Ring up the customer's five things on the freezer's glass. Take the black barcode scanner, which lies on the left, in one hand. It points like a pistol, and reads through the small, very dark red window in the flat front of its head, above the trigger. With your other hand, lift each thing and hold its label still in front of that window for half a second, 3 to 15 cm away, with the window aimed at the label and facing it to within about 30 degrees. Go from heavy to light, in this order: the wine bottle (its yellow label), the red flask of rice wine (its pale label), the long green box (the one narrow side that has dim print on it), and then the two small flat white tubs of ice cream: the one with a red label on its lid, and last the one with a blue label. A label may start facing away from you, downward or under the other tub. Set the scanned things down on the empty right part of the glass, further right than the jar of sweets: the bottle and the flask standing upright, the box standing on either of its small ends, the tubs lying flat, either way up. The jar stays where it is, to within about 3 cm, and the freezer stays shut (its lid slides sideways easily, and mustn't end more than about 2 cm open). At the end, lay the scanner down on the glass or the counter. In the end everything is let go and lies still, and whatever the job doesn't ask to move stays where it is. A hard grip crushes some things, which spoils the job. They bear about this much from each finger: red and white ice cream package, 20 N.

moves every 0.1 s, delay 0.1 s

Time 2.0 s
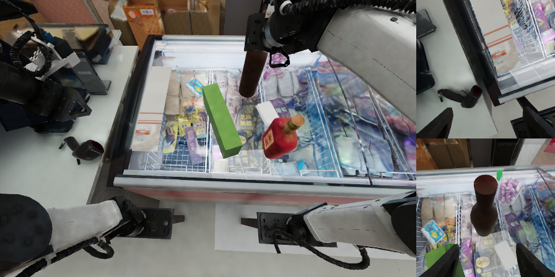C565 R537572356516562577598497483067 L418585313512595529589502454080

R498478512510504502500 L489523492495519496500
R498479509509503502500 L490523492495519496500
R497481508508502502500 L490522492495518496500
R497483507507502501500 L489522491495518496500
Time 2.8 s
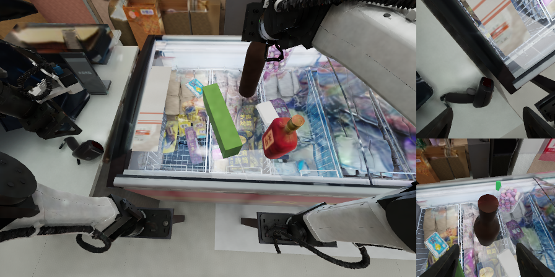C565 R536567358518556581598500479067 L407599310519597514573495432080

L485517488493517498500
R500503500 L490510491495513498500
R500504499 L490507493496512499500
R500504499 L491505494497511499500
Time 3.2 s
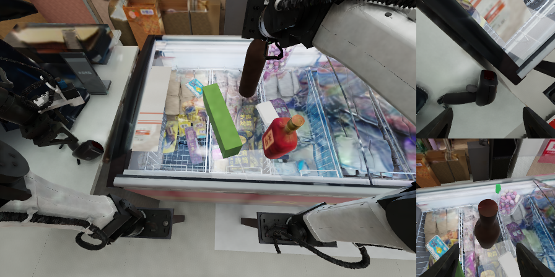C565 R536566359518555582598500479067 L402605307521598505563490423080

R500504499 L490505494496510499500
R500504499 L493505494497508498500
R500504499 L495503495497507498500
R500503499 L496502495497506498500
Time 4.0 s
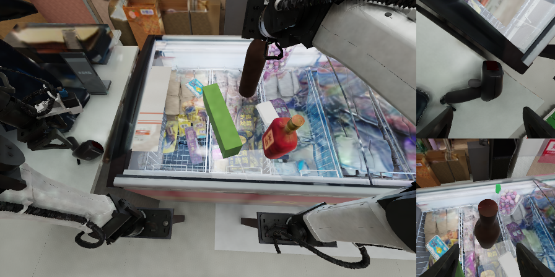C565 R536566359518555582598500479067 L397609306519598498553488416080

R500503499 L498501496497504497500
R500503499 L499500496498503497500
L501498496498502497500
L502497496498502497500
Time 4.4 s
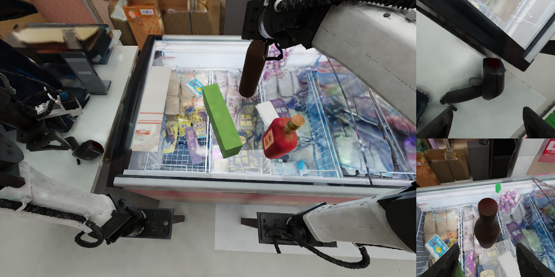C565 R536566359518555582598500479067 L395611305519598497551488415080

L503497496498502497500
L503497497498501497500
L503497497498501497500
L504498496498501497500
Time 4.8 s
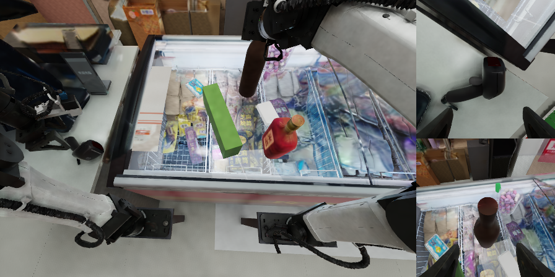C565 R536566359518555581598500479067 L395610306518598497551488415080

L505499494498501496500
L506499494498500496500
L505499496498500497500
L505499498
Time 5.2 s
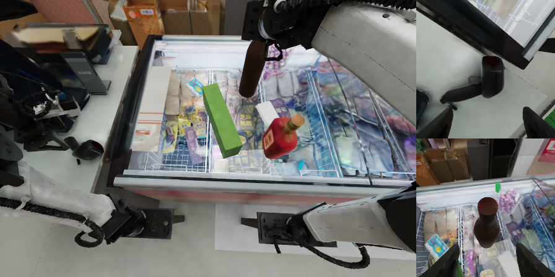C565 R536566359518555581598500479067 L395610305520598496550486414080

L503499500
L502500501
hold
hold
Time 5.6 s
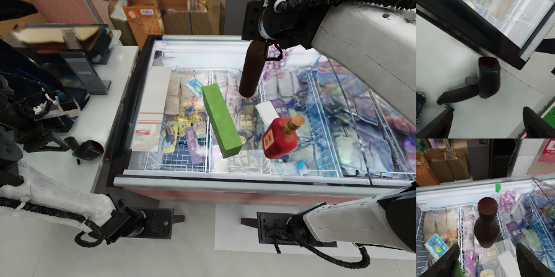C565 R536567359518555581598500479067 L395610304521598495550485415080

hold
R500501502 L501502501
R500502504 L502504501
R502506512 L505513500
R503511520 L508522500
R505515531 L512534501501501500500
R508515540503500500500 L513539505503501502500
R507505534504500501500 L508530509505501504500
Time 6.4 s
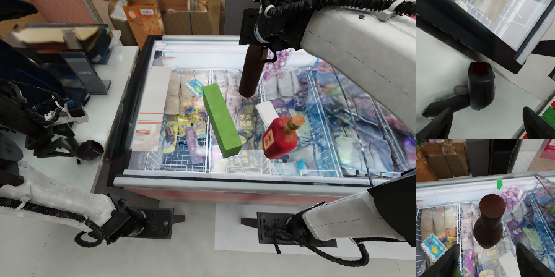C565 R537574363519558579598498478067 L399617301525596490548479415080

R505497532506500501500 L504526511506500505500
R503490530507499502500 L501523512507500506500
R503486530508499502500 L502522510506499505500
R505489527507499502500 L502519510505499504500
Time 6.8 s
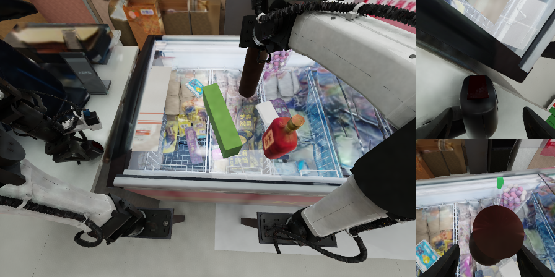C565 R538580370519559578597497478067 L402626301524596490547479414080

R504488521506499501500 L500513510505499504500
R503487517506499501500 L500511509505499504500
R502483514506499501500 L501509507504499503500
R502482513506499501500 L501506506504499502500
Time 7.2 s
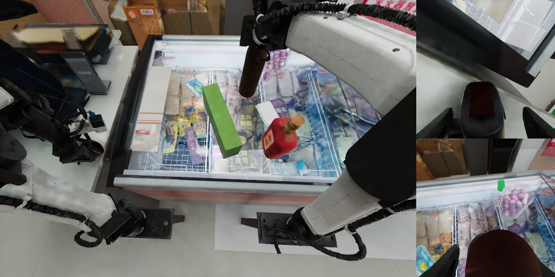C565 R539582374519559578598498478067 L402629302523597491547482414080

R502483512506500501500 L500504506503499502500
R503484511506500501500 L501503505503499502500
R503485511505500501500 L501503505503499502500
R503485510505500501500 L501503505503499502500
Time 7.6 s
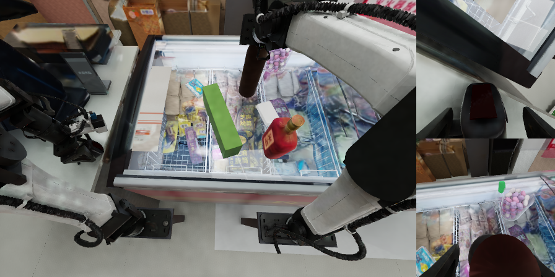C565 R539581375519558579598498478067 L402630302522597492547482414080

R502487509504500501500 L501502505503499501500
R501491505503500501500 L500500504
R500496503502500500460 L500499503502500501460
R500500501500499500460 L500498501501500501460
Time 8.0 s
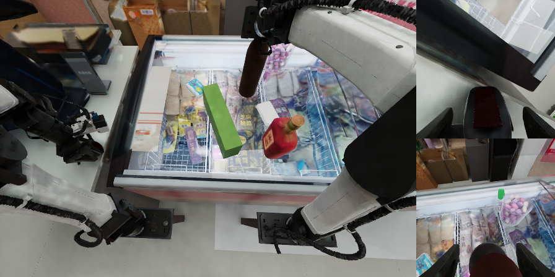C565 R540577377518555582598500478057 L403631303522597494548484414070

R500501500500500500462 L500497500501500501461
R498502499499499500481 L500497500500500501477
R498502499499499500482 L500497500500500501477
R498502499499500500482 L500498500500500500477
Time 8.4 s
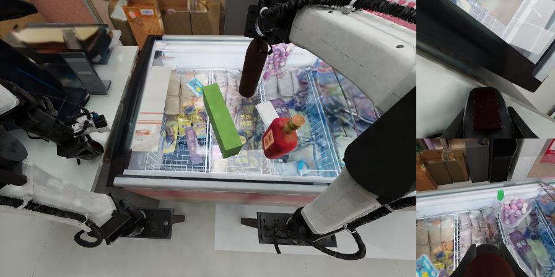C565 R540577377519554582598500478027 L403631304521598494548485414044

R499502499 L499498500
R499502499 L499498499
L499498499
R498491506506500502490 L500497500
R496479513512500504490 L500496500
R495465518517500506490 L505492503502502500490
R493451523523500507490 L509489507504504500490
R493451521522500508490 L509490506503504499490
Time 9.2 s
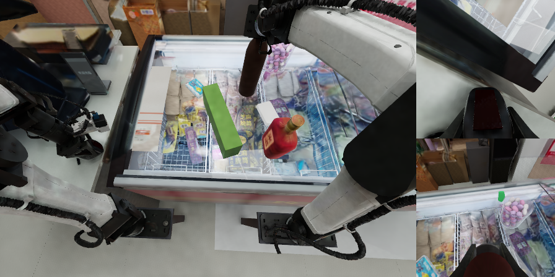C565 R540577378518553583598500479027 L403630304520598496548486413044

R494442516519500507490 L518489511506506498490
R496433511516501506490 L526489515507509497490
R498426506514501506490 L535487520510512497490
R501427502515501506490 L527491515508509497490
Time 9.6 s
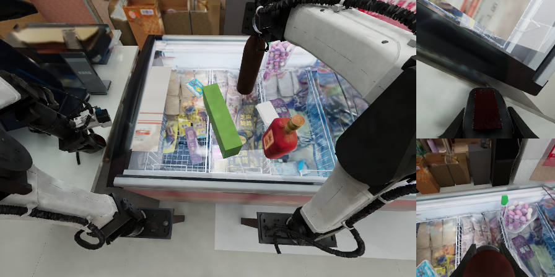C565 R538577382517553583598500480027 L408626309520598501542493410044

R503427500518502506490 L516497508505505497490
R503427501520503506490 L504502503502502498490
R503427502521503506490 L501504501
R504427502521503506490 L500504500
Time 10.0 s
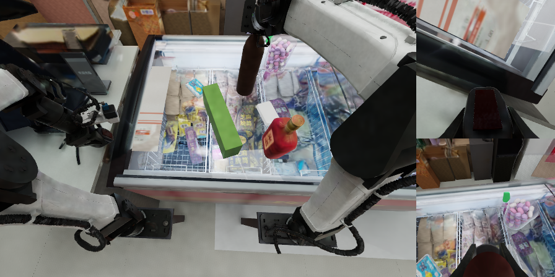C565 R538577381516557581598499481027 L413624311521598505537496407044

R504427503522503506490 L500504500
R503428504522503506490 L500503501
R504422502521503505490 L511498510505505499490
R504425502520503505490 L511498510505505499490
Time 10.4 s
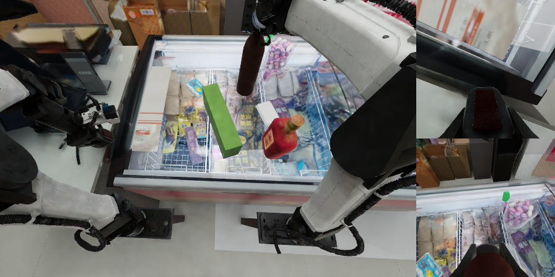C565 R538575381515557581598500481027 L414624311522597505536496407044

R505432501518503505490 L511497510505505500490
R507441492517498504490 L518492516508507500490
R509447483515493502490 L527487522512510500490
R508450481515492502490 L526487521511509499490
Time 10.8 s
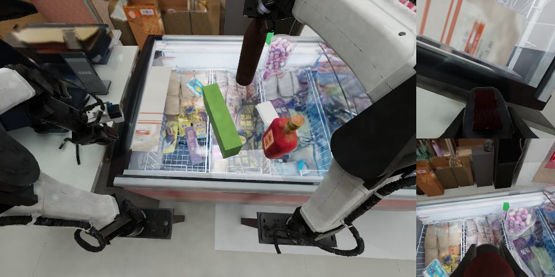C565 R537566382514552584598503482027 L418624314524597508531500405044

R507449471514488501490 L527486522512509499490
R504448465513485500490 L527487524513509499490
R499452467513484500490 L526489522512509499490
R494456463511482500490 L528487524513509498490
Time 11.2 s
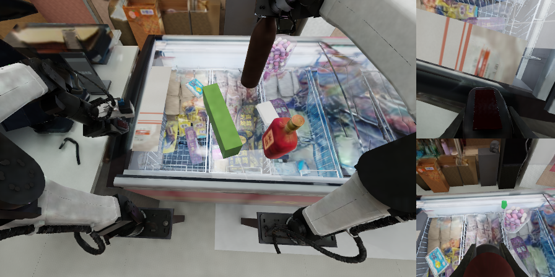C565 R540560373507552585600502491027 L428620320527595515520510402044

R490462461509480500490 L527486526513508498490
R488469462507481499490 L526487525513508498490
R486476459505480499490 L529485527514509498490
R484481458504479500490 L531484528514509498490
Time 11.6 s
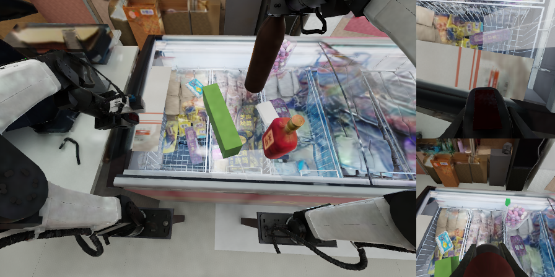C565 R540553361495553585600501505027 L437618325531593521509519402044

R483484462503479500490 L529484527514508498490
R483487465504480501490 L531483529515508498490
R481490468504480502490 L532480532516508497490
R483492476505483503490 L528481529515507498490
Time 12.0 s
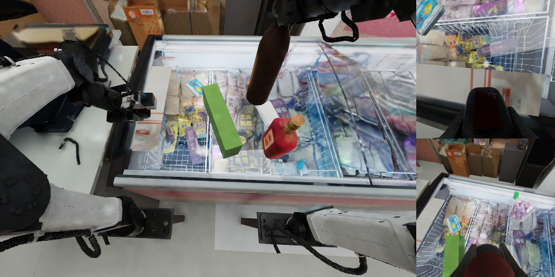C565 R537551348484557581598500520027 L446615331535590526498528404044

R484493483506486503490 L530480531515508497490
R486493490506489503490 L531477534517508497490
R488493495507491503490 L528477534516507497490
R489492499507492503490 L531475537517508497490
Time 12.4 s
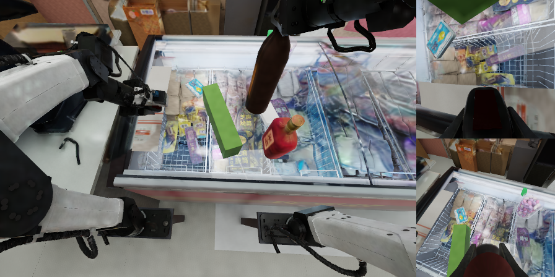C565 R535551342477558578596501527027 L456613335540587529489536408044

R489491500508492503490 L533474541518508496490
R489490501508493503490 L530476539517507496490
R489490501508493503490 L533478540517508496490
R490490501508493504490 L535479541517509496490
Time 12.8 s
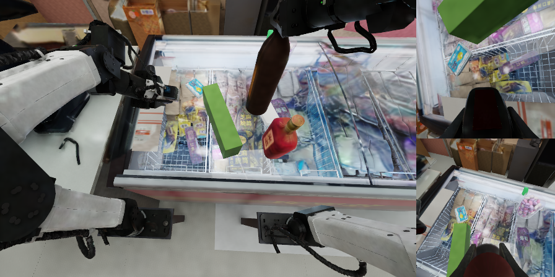C565 R535552341476559577596501528027 L466609341545582535480547414044

R490489503508494504490 L533480539516508496490
R491486506508496504490 L535478541518509496490
R494483510509498503490 L537477541519509496490
R496483511509499503490 L534478540518509496490
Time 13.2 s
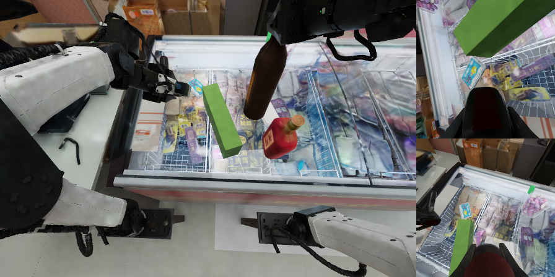C565 R533554339472559576594503533027 L475607346550578537473555421044

R497484510509500502490 L537477541518510495490
R498487508507500502490 L539476542519511495490
R499490507505500501490 L535477539519510496490
R499490506505500501490 L539477538520511496490
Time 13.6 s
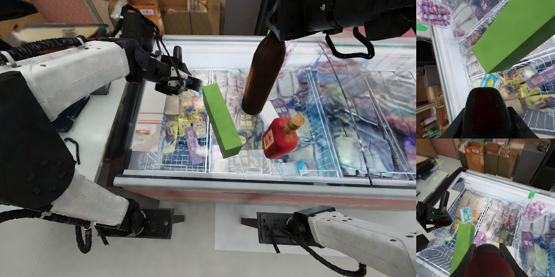C565 R533552340471556577594503534027 L485605353556573539468563429044

R499491506505500501490 L541477539521511495490
R499490506505500501490 L537477537520510495490
R499491506505500501490 L538477537520510495490
R499491506505501501490 L536477535520510495490
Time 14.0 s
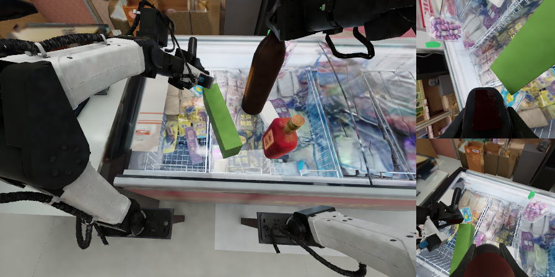C565 R533552340471556577594502534027 L496604359562568540462570439044

R499491506505501501490 L536477536520510495490
R499491506505501501490 L529478530517508496490
R499490506505501501490 L526479527516507496490
R499490506505500501490 L523480526515506496490
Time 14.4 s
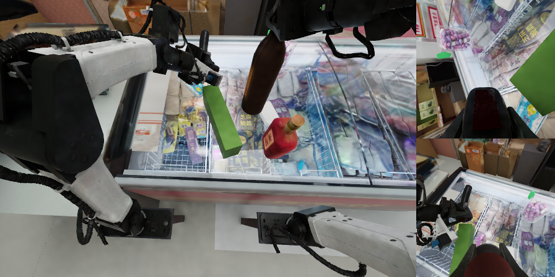C565 R533552340471556577594502534027 L503603363566563540459576449044

R500490506505501501490 L523481525515506496490
R500490506505501501490 L522482524514505496490
R499490506505500501490 L520482522513505496490
R500490506505501501490 L519481522513504496490
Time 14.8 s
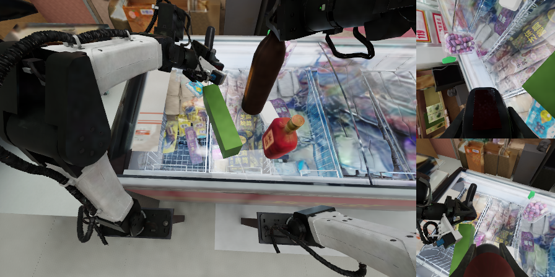C565 R533552340471556577594502534027 L507602366568561540457578455044

R499490506505501501490 L517481521512503496490
R499490506505500501490 L517482520512503496490
R500490506505501501490 L518483520512504496490
R500490506505501501490 L516483520511504496490
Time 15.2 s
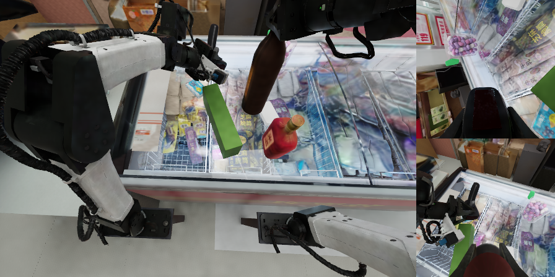C565 R533552340471556577594502534027 L509602367569560540456579458044

R499491505505500501490 L514483519511503496490
R499491506505500502490 L512483517510502496490
R499490505505500502490 L511483516510501496490
R498490505505500502490 L511483516509501496490
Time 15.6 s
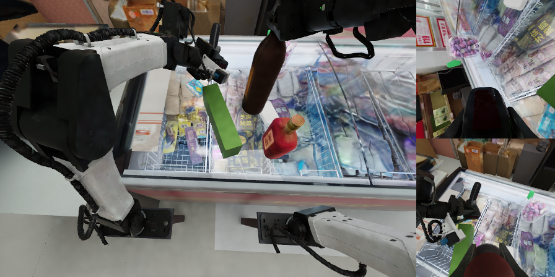C565 R533552340471556578594502534027 L510602368570559540456580460044

R498490505505500502490 L511484516509501496490
R498491505505500501490 L510485514509501496490
R498491505505500501490 L507489510507501497490
R499490506505500501490 L503492506504500498490
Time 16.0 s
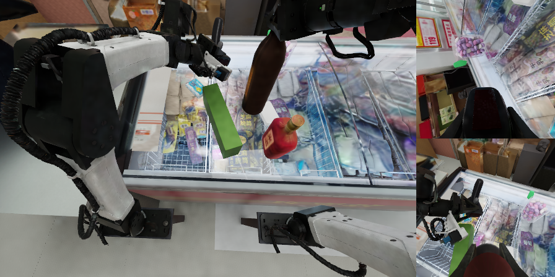C565 R533552340471556577594502534027 L513599370572555542457583465044

R499490506505500502490 L501496504
R499489506505500502490 L500498502
R498489506505500502490
R498489506505500502490
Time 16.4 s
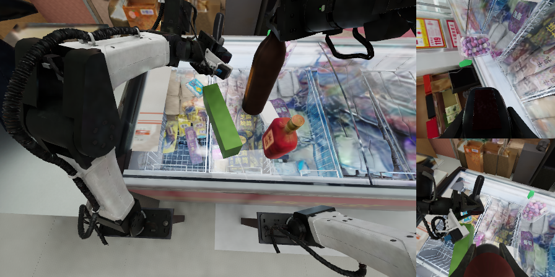C565 R533552340471556577594502534027 L513597372573552544458585468044

R498489506505500501490
R498489506505500501490
R498489506505500501490
R499489506505500501490
R499489506505500501490
R499489506505500501490
R502490506505500501490 L499500503
R505490507505500501490 L499499507
R518491509505502501490 L502498517500498500490
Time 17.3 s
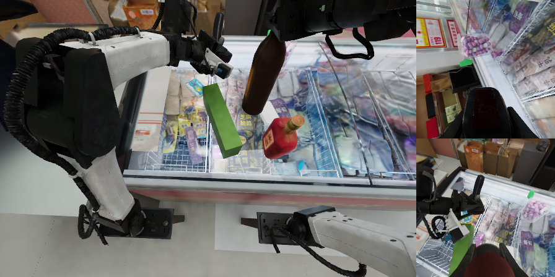C565 R533552340471556577594502533027 L514597372573552544459585468044

R530493511505503501490 L504500524500497500490
R538494511505503501490 L511504524499496499490
R541496511504502500490 L516509519498495499490
R538498510504500499490 L521510515498494500490
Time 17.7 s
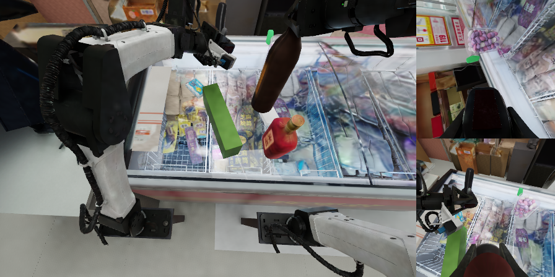C565 R545552343477556580597504526027 L517595380574549546462587469044

R534500509503498500490 L530509512501492500490
R532501509502496500490 L536506512504490499490
R531503510501496501490 L539505512506488498490
R518504510501494501490 L526502513506489498490
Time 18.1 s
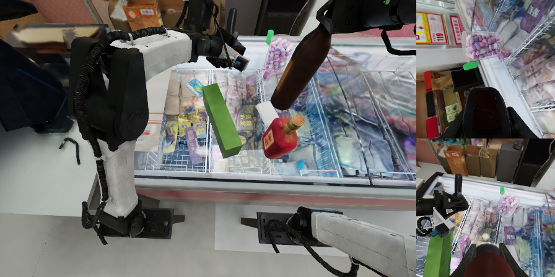C565 R560551344483555582598502518027 L528600381573550547463587466044

R518506512500495501490 L524503512507487498490
R521508515499495501490 L523503511509485498490
R527508517499495502490 L528506509511483498490
R522506515499495501490 L522508506509486499490
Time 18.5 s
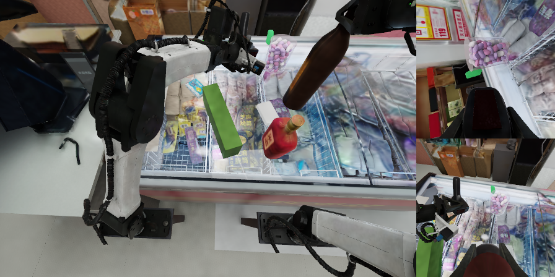C565 R572553345486555582599503515027 L541601381569545556468589468044

R526505514500497500490 L519515502507486499490
R527505513500497501490 L511519503506485499490
R531505514499497503490 L510522504506484499490
R521505513499495503490 L503518506505486500490
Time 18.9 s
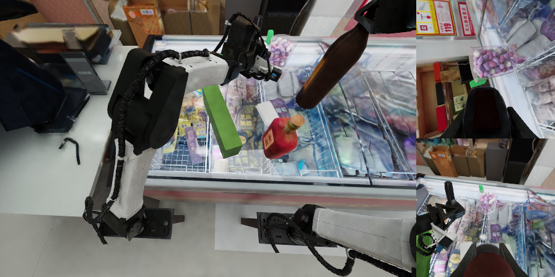C565 R582553346491555583599502510027 L550604379567541562471591471044

R523507512499496502490 L500513505505489500490
R524509511499496502490 L496507506504491500490
R529509513499497504490 L494505507505491500490
R520508512499495504490 L493505506504492500490
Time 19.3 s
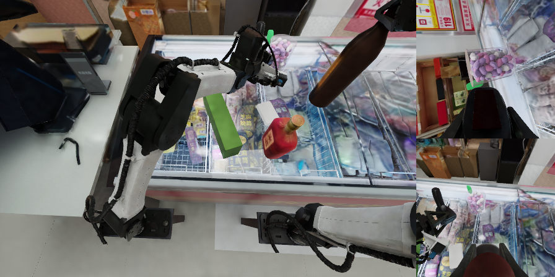C565 R593554348495555583600501505027 L553608379564539567473592471044

R523509511499496503490 L494506504503493501490
R525510510499497503490 L494507503502494501490
R530509512500498504490 L493507503502495501490
R521509510500497504490 L492507504502495501490
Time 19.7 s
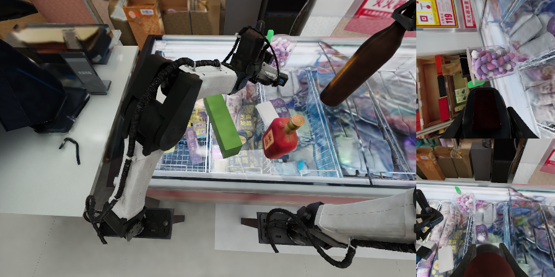C565 R605555349500555583600501500027 L553607379562538568474592472044

R524510510500497503490 L492507504502495501490
R526509512500497503490 L493507503501496501490
R533507514501499503490 L495505502501497501490
R523507512501497503490 L497501501
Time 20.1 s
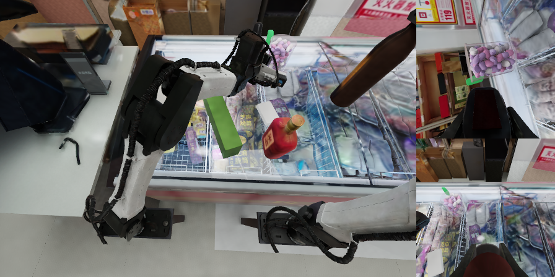C565 R615557350504555583600501494027 L552609380560538571475593472044

R525509510501498503490 L499499501
R528509511502499503490
R534508513503500503490
R525507512503498503490
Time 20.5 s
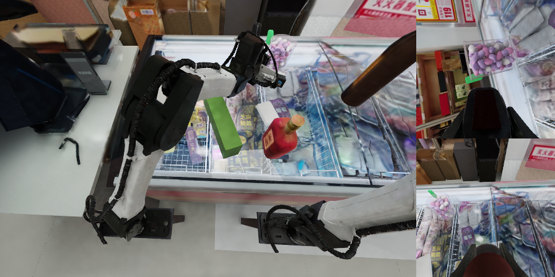C565 R626558351509556583599501488027 L551609380559537572475593472044

R528506512503499503490
R530505513504500503490
R536504515505501502490
R525505512504499503490
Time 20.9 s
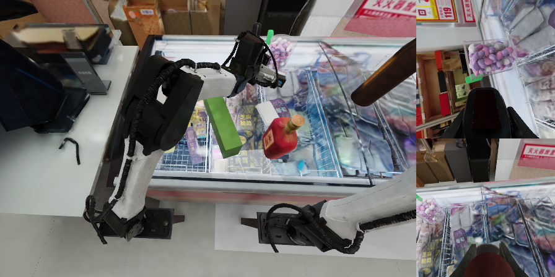C565 R637560352514555582598501483027 L551609380559537572475593472044

R529507511504500503490
R532507511504501502490
R536506513505502502490
R539508512504503502490
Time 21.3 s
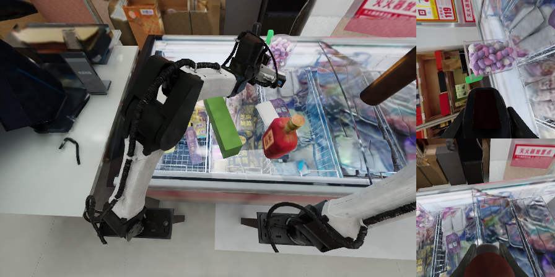C565 R648562354519554582597501477027 L551609380559537572475593472044

R539509511504503501490
R527508509503501501490
R517512506503500502490
R510514506503499502490
